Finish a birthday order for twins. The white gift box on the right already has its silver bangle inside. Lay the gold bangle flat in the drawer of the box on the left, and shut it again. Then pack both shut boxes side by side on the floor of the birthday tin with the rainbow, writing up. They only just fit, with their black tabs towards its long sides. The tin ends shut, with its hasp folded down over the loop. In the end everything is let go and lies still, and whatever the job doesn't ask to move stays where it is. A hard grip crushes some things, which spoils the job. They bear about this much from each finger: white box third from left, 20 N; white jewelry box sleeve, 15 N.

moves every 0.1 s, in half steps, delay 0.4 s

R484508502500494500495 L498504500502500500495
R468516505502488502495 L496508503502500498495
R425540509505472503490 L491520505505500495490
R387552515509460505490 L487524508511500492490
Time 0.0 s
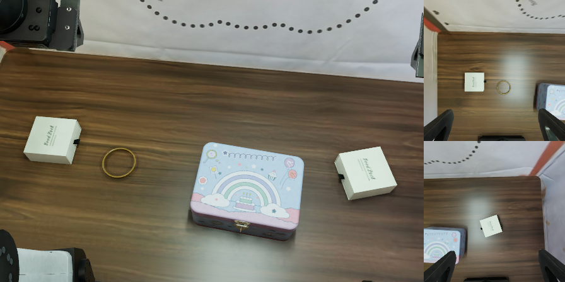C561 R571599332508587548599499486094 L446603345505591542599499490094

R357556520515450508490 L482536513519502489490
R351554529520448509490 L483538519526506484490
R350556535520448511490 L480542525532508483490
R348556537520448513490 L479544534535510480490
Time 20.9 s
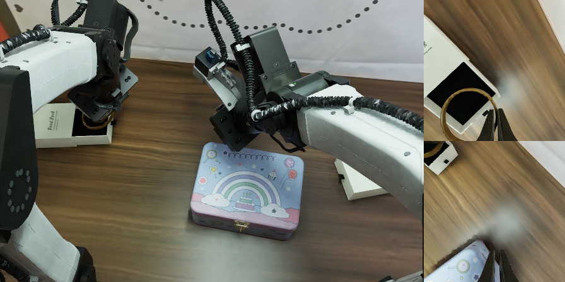C561 R501652344461582541573500568006 L451664362484594532565486574005

hold
hold
hold
L494504499
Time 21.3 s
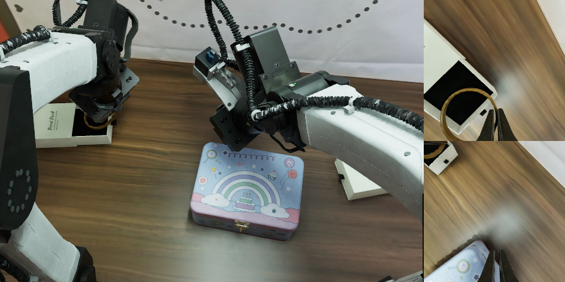C561 R501652344461582541573500568006 L452664362486594532567485573005

L490508498
L486512498
L486512498
L486512502
L488512502
L492508503
L498504502
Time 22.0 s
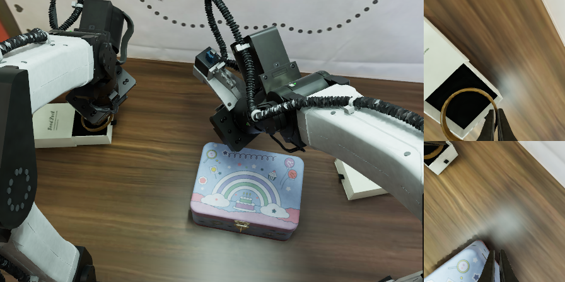C561 R501652344461582541573500568006 L450666362486594532566485574005

hold
hold
hold
hold
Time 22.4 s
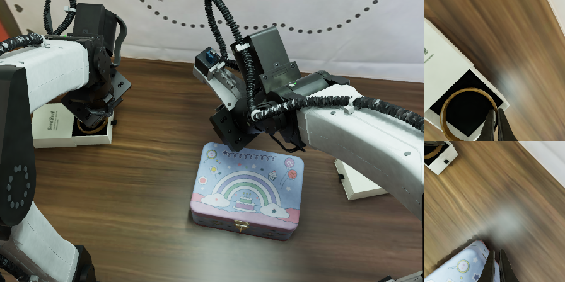C561 R501652344461582541573500568006 L448667362486594532566485574005

L496502499
L490502500
L486502498
L484502498
L490500500
L494500501
hold
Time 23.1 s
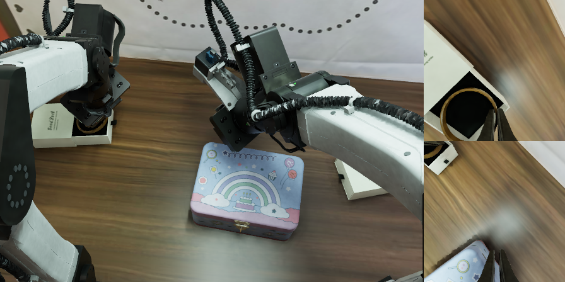C561 R501652344461582541573500568006 L447667362486594532566484573005

hold
hold
L500498500500500500514
L500498500500500500512
